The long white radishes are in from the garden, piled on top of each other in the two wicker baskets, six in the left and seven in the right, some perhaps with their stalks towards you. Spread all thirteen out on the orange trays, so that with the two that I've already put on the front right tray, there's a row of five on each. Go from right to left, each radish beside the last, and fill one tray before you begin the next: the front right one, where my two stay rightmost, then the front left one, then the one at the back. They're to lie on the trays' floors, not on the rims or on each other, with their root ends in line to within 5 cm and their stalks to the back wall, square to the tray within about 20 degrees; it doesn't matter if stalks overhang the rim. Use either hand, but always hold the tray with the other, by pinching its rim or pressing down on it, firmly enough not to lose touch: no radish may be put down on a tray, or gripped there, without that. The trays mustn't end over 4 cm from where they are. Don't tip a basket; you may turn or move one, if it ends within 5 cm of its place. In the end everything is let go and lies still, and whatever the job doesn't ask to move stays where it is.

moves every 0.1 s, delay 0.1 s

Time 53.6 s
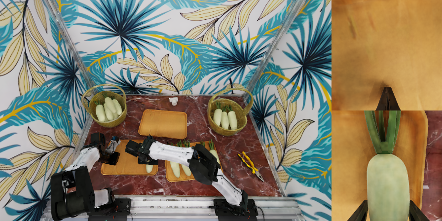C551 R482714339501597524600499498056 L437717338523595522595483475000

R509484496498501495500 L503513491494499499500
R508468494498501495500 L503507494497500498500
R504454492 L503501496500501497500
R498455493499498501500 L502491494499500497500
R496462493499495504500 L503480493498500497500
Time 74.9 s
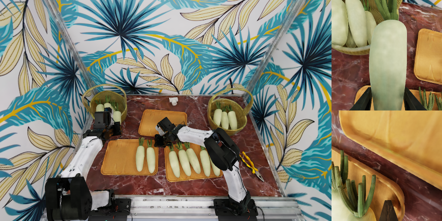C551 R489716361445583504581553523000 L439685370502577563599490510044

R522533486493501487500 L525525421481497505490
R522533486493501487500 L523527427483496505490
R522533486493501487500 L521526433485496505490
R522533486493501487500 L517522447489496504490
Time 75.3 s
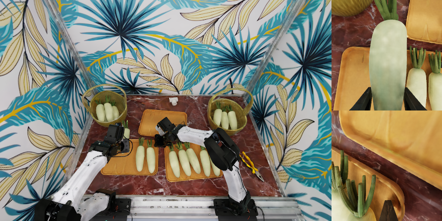C551 R489716361445583504581553523000 L451694347502587549600496505044

R522533486493501487500 L513518459492497504490
R522533486493501487500 L506518476496498503490
R522533486493501487500 L502520487499499502490
R522533486493501487500 L496516494500498502490
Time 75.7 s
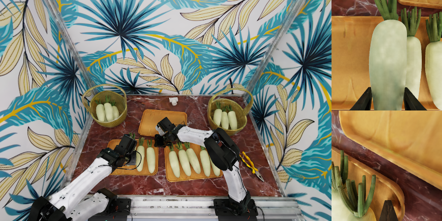C551 R489716361445583504581553523000 L458702335501592539600499500044

R522533486493501487500 L495509499
R522533486493501487500 L497501502503498501490
R522533486493501487500 L497498502502498501490
R522533486493501487500 L497497502
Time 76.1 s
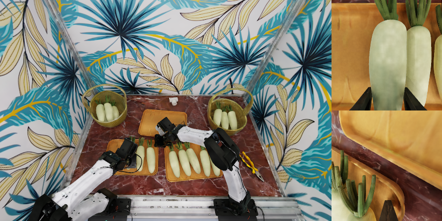C551 R489716361445583504581553523000 L458706333500592538600500500044

R522533486493501487500 L496496502
R522533486493501487500 L496496502
R522533486493501487500 L496495502
R522533486493501487500 L497495501
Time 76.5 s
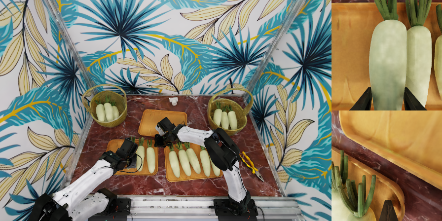C551 R489716361445583504581553523000 L458706333500592538600500500044

R522533486493501487500 L497495501
R522533486493501487500 L498496501
R522533486493501487500 L499496500
R522533486493501487500 L500497500
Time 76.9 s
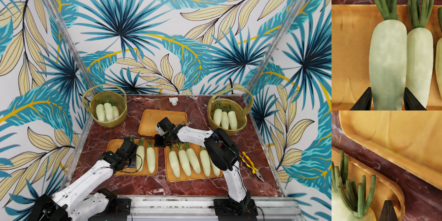C551 R489716361445583504581553523000 L457706334498592539600501502044

R522533486493501487500 L500498500
R522533486493501487500 L500498501
R522533486493501487500
R522533486493501487500
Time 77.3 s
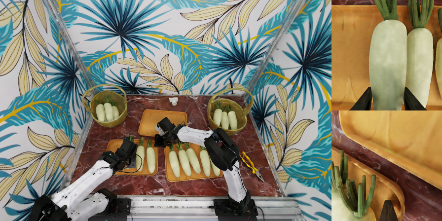C551 R489716361445583504581553523000 L457705333498592539600501502044

R522533486493501487500
R522533486493501487500
R522533486493501487500
R522533486493501487500 L501507502501500499490
R522533486493501487500 L502515504502500499490
R522533486493501487500 L502522503
R522533486493501487500 L501529501
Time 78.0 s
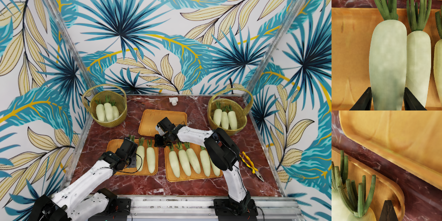C551 R489716361445583504581553523000 L458705334499591541600500502044

R522533486493501487500 L499527499499500500490
R522533486493501487500 L499522498498500501490
R522533486493501487500 L498518495497500501514
R522533486493501487500 L497516493496500501509
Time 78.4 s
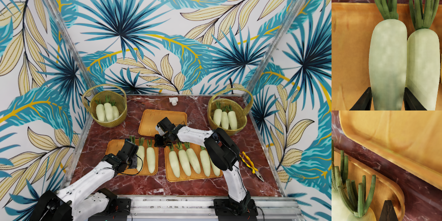C551 R489716361445583504581553523000 L458711335499590543600500502044

R522533486493501487500 L497514492496500501506
R522533486493501487500 L498511493497500501500
R522533486493501487500 L498511494497500501500
R522533486493501487500 L498511494497500501500
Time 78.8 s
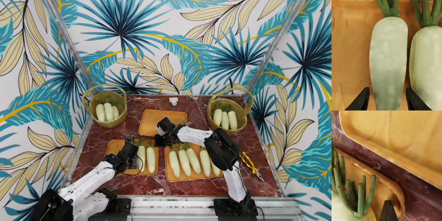C551 R489716361445583504581553523000 L458712335499591542600500502052

R522533486493501487500 L498509495
R522533486493501487500 L497495492497500501500
R522533486493501487500 L496481489496500501500
R522533486493501487500 L495464487496500501500
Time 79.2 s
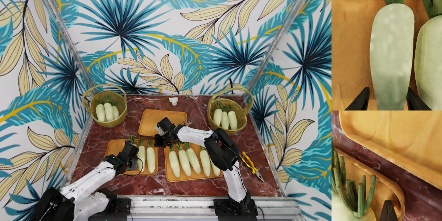C551 R489716361445583504581553523000 L456714333497592539600502502052

R522533486493501487500 L496450489
R522533486493501487500 L496450495500502500500
R522533486493501487500 L495458499500503501500
R522533486493501487500 L488469514501504502500
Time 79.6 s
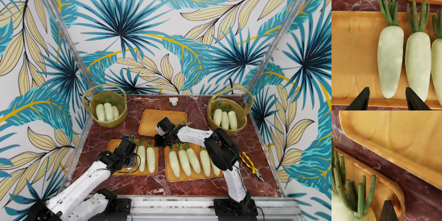C551 R489716361445583504581553523000 L457701333498591541600501503052

R522533486493501487500 L483473529504504501500
R522533486493501487500 L474474548507501501510
R522533486493501487500 L471473561510501501510
R522533486493501487500 L468470571513499501505
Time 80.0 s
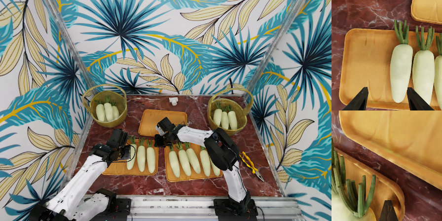C551 R489716361445583504581553523000 L450694340496591542600502507057

R522533486493501487500 L467468576515498501500
R522533486493501487500 L466469577515497501500
R522533486493501487500 L465471578515496501500
R522533486493501487500 L464474577515495501500
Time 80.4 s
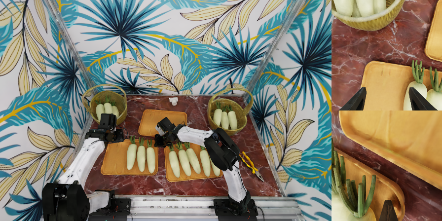C551 R489716361445583504581553523000 L436688363489586550598502517062

R522533486493501487500 L464477575515495501500
R522533486493501487500 L467478568514496502500
R522533486493501487500 L470479562512496502500
R522533486493501487500 L477481551510498502500
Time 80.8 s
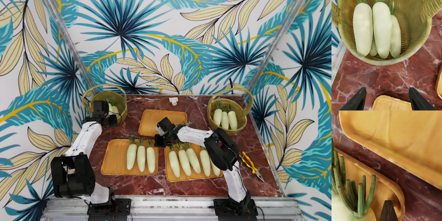C551 R489716361445583504581553523000 L424685384483581556596501527062

R522533486493501487500 L481482542509499502500
R522533486493501487500 L488486527507500501500
R522533486493501487500 L493488518505501501500
R522533486493501487500 L497489512504502501500
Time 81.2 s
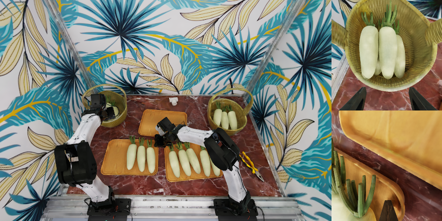C551 R489716361445583504581553523000 L418683394480578559595501530062

R522533486493501487500 L498490510504502501500
R522533486493501487500 L498491509503502501500
R522533486493501487500 L498491509503502501500
R522533486493501487500 L498491509503502501500
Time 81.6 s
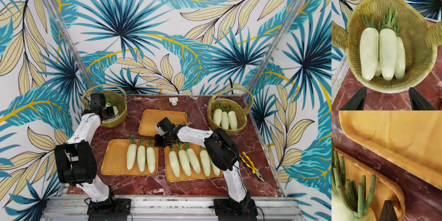C551 R489716361445583504581553523000 L418683395480578560595501530062

R522533486493501487500 L499492507503502500500
R522533486493501487500 L499495505
R522533486493501487500 L500498503
R522533486493501487500
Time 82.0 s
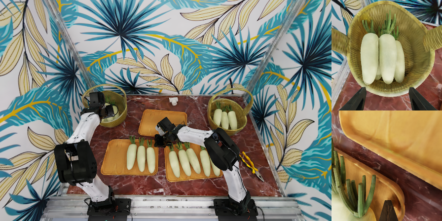C551 R489716361445583504581553523000 L417681397481576562596501529062

R522533486493501487500
R522533486493501487500
R522533486493501487500
R522533486493501487500 L499506505497498501493
R522533486493501487500 L497513509494497501493
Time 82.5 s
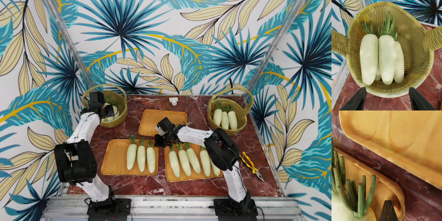C551 R489716361445583504581553523000 L417681397481576562596500528060

R522533486493501487500 L497523518490496500500
R522533486493501487500 L497533520486495500500
R522533486493501487500 L497533518487496499500
R522533486493501487500 L499530512488497499500
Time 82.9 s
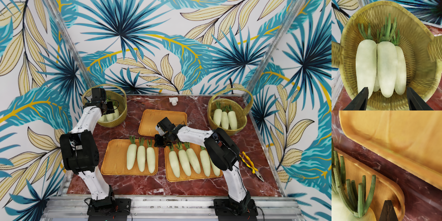C551 R489716361445583504581553523000 L415686406480579558595502530055

R522533486493501487500 L499528507491498498500
R522533486493501487500 L499528507494498499500
R522533486493501487500 L499532503496498499500
R522533486493501487500 L501535500498498499500
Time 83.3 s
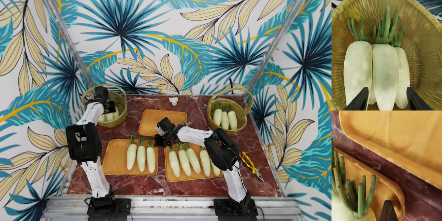C551 R489716361445583504581553523000 L414695411481583552595503530055

R522533486493501487500 L503533498498498499500
R522533486493501487500 L506533496497498499500
R522533486493501487500 L506529495496498499500
R522533486493501487500 L506525493496498499500
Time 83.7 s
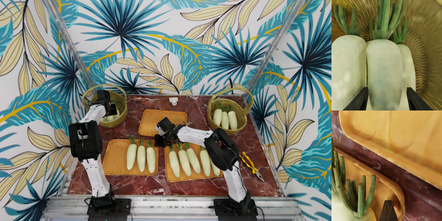C551 R489716361445583504581553523000 L414702412481584551595503530055

R522533486493501487500 L505518492496499499500
R522533486493501487500 L505515492497499500500
R522533486493501487500 L505514492497499500500
R522533486493502487500 L505514491496499500500
